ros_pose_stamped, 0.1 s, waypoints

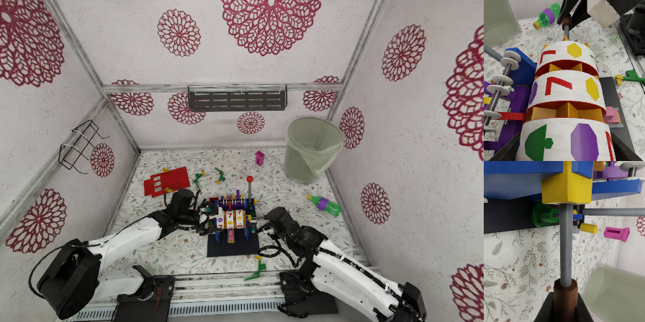R 214 -184 145, 70 17 -69, 70 2 71, 17. L 209 26 147, 10 -86 -51, -99 -2 -16, 72. Camera -116 -46 884, 65 -3 -76, -4 -100 0
right_pose: {position: {x: 0.2136, y: -0.1837, z: 0.1453}, orientation: {x: 0.620, y: 0.680, z: 0.326, w: 0.217}}
right_gripper: {position: 0.0169}
left_pose: {position: {x: 0.2091, y: 0.0262, z: 0.1466}, orientation: {x: 0.590, y: -0.636, z: 0.401, w: 0.293}}
left_gripper: {position: 0.0718}

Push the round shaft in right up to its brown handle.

right_pose: {position: {x: 0.2145, y: -0.1656, z: 0.1493}, orientation: {x: 0.617, y: 0.679, z: 0.340, w: 0.204}}
right_gripper: {position: 0.0143}
left_pose: {position: {x: 0.2084, y: 0.0260, z: 0.1472}, orientation: {x: 0.587, y: -0.635, z: 0.406, w: 0.295}}
left_gripper: {position: 0.0685}
